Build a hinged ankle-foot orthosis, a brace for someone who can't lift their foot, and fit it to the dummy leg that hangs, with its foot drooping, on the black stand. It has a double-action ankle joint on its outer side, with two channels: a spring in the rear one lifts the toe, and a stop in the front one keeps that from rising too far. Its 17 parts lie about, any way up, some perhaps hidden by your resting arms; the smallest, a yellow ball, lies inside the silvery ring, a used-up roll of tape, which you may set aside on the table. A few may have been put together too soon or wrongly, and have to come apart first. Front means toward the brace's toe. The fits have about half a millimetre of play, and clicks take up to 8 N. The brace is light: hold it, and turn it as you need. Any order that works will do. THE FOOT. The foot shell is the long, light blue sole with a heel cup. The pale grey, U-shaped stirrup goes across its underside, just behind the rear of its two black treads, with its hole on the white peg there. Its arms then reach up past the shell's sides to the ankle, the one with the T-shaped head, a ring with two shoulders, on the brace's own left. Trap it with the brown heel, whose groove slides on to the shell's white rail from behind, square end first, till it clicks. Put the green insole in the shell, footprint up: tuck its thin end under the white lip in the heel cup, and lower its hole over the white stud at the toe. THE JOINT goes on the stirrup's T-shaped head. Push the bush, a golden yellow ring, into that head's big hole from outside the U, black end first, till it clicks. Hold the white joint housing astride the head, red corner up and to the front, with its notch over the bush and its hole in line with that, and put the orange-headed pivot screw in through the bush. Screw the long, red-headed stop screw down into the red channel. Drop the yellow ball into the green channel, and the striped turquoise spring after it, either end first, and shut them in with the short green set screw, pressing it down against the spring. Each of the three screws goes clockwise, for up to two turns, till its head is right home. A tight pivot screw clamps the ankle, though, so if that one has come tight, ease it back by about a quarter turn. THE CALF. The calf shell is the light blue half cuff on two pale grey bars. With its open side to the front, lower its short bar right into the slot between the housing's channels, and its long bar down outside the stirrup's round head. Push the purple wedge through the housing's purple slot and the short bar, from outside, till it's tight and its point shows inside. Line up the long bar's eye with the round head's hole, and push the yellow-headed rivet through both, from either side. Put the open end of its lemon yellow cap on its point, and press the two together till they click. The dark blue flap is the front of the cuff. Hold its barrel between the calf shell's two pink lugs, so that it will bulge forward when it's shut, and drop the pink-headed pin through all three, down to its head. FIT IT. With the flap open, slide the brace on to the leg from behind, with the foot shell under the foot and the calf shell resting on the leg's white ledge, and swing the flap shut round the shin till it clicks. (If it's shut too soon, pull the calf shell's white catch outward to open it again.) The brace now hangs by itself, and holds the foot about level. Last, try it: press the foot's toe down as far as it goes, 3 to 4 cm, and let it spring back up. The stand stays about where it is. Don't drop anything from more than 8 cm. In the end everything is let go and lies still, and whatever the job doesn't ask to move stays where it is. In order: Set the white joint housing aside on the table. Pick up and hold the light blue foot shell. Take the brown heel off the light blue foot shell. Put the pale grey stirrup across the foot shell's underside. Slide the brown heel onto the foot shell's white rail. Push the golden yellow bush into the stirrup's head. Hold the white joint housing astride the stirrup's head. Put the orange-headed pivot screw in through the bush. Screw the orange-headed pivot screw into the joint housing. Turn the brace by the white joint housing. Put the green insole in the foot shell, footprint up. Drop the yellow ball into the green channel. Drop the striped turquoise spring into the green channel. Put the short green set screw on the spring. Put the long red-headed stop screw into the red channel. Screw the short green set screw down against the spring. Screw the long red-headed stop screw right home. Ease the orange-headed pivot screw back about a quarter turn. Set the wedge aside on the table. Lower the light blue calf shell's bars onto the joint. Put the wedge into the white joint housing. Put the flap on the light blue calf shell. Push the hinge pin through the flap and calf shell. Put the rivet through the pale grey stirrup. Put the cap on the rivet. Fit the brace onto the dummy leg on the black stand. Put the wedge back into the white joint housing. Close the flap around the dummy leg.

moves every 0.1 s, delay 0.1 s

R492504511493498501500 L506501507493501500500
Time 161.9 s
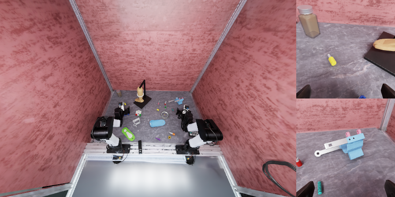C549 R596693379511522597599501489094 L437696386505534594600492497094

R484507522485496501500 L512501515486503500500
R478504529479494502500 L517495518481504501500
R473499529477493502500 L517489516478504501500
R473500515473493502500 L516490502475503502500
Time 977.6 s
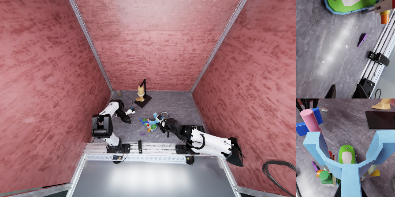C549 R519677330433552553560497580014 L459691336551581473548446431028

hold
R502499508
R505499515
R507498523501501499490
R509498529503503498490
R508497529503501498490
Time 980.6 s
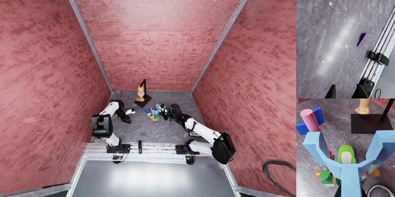C549 R527677356432553551559498581014 L459691336551581473548446431028

R501497507
R501497507
R501497507 L510501492504506504500
R501497506 L519501484508511509500
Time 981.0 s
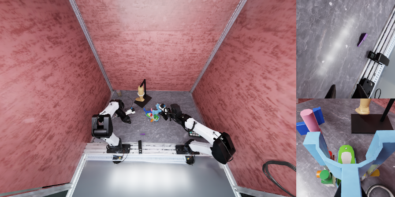C549 R527677356432553550559498581014 L459691335551581472548446431028

R501497506 L526501480513516513500
R501497506 L526502484516517515500
R501497506 L523505491516516516500
R501497506 L523507496515515516500
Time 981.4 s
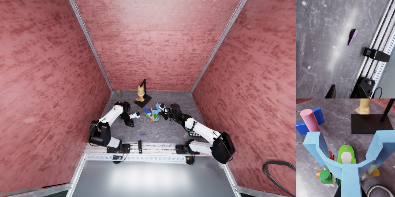C549 R527677356432553550559498581014 L469690325536589473536459416028

R501497505 L523511498515515517500
R501497505 L523513499515514517500
R500497505 L523519499515514517500
R501497504 L523524499515514517500
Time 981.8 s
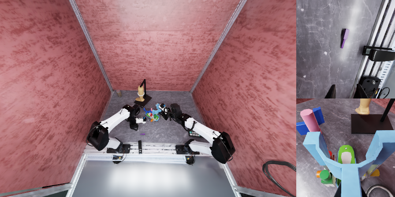C549 R527677357432553550559498581014 L477693319517596476522473406028

R501497504 L524529501515513516500
R500497503 L524530505515510514500
R500497503 L522527509515508510500
R500497502 L517519512513504506500
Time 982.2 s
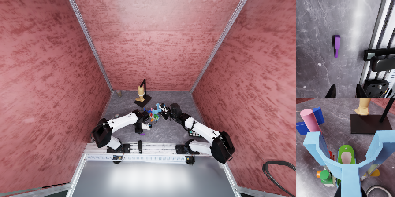C549 R527677357432553551558498581014 L484701315499599483508483402028

R500497501 L515516512512503504500
R500498500 L515514512511502503500
R499498499 L515515510510503503500
R499498498 L514514509510503503500
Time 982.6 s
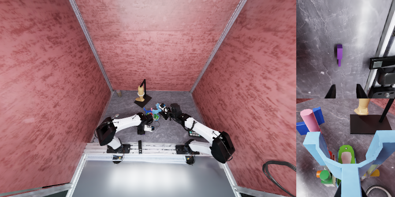C549 R527676358433553551559497581014 L487704315494599490505490401028

R498498496 L513512509509503502500
R498499495 L513511509509503502500
R497499493 L512511508508502502500
R497499492 L513511508508502502500
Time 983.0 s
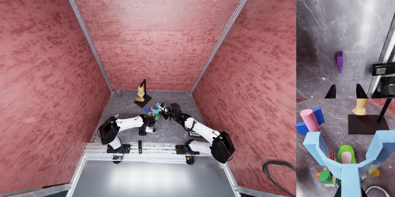C549 R528676358434553553560496580014 L489707315491599494502494400028

R497499492 L512509509508502501500
R497499492 L511506509507501500500
R497499493 L509504510506501499500
R497499493 L508503509506500499500
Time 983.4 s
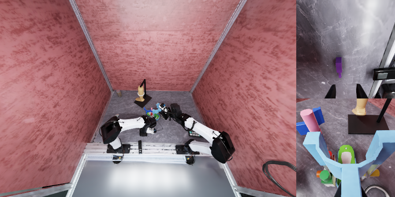C549 R527676358434553553560495580014 L490708314490599495500495400028

R498500493 L508503509506500499500
R498500493 L508503509505500499500
R498500495499498502490 L507503507504500499500
R497500496498498502490 L505502505503500499500
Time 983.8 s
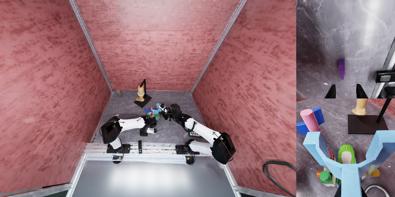C549 R528676357434553554560494580014 L491709316490599498500498400028

R497500497498498502490 L504500503
R496499496498498502490 L503499502
R496499496498498502490
R497499497
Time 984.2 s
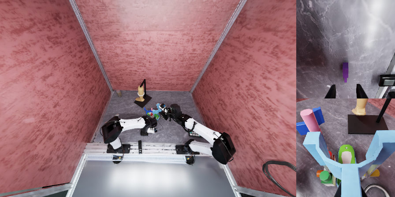C549 R528676357434553554560494580014 L491709316490600500500500400028

R497500497
R497500497
R497500497
R498499498
R498500498
R498500498
R497500497
R497500498
R498500498
R498500498
R498499498
R498499499
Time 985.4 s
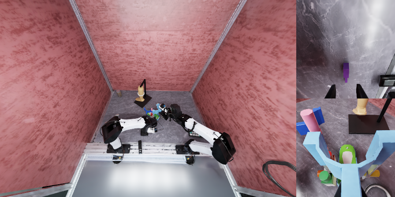C549 R528676357434553553560496580014 L492709317491600500500500400028

hold
hold
hold
L500507500500500502500
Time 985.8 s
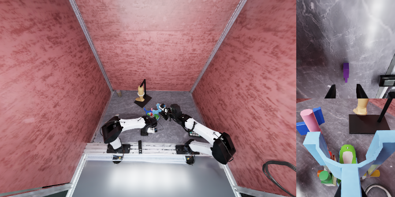C549 R528676357433553553560496580014 L492709317491600500500500400028

L500513500
L500517500
L501517501500500501500
L500513500
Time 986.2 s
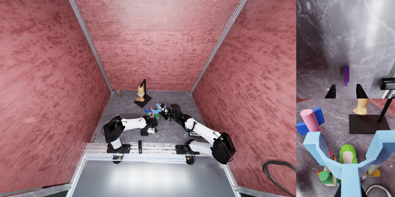C549 R528677357433553552560496580014 L492712317490599500500500400028

L497513499
L496514499
L495515499
L494516499500499502500
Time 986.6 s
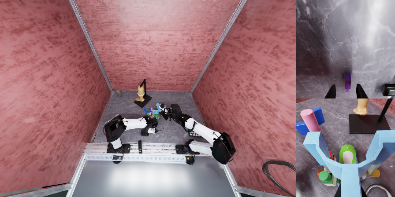C549 R528677357433553552560496580014 L493714317489599500500500400028

L494516499
L495513499
L496510499
L496507499
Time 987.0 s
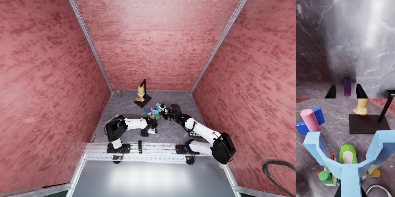C549 R528677357433553552560496580014 L492716317489599500501500400028

L495506499
L495506499
L495506498
L496505498
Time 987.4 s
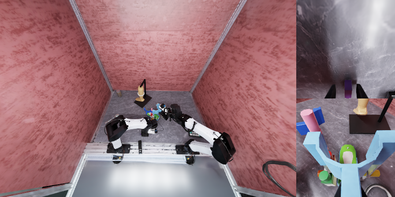C549 R528677357433553552560496580014 L492717317489599500501500400028

L497504499
L499502500
hold
hold
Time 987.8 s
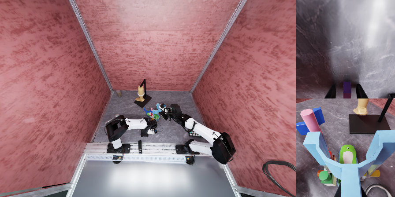C549 R527677357433553552560496580014 L491718317488599500501500400028

L499500500500500500472
L499500500500500500472
L499500500500500500489
L500500500500500500493
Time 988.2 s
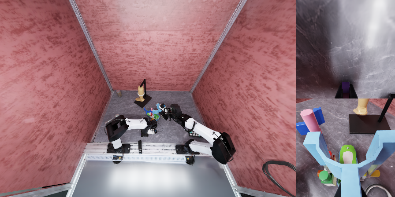C549 R527677357433553552560496580014 L491718317488599500501500400008

L500500499500500500493
L500500499500500500493
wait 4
L496488504500501500493
L493477507499502501493
L484477518498506502493
L478478529497510501493
L474482535497513501493
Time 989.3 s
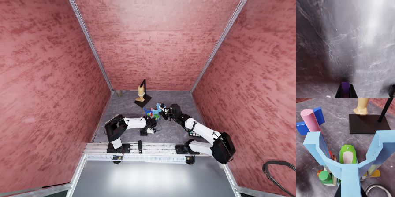C549 R527676357433553552560496580014 L487715321486599498501498400008

L473485536497519500493
L475486536497525499493
L482488529498524498493
L484489529499527497493
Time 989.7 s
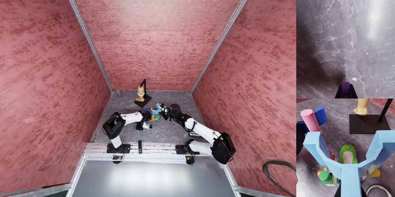C549 R527676357433553552560496580014 L478714332484599496488494401008

L484490530500529496493
L483491535502531495493
L484492537504532494493
L493491529505527495493
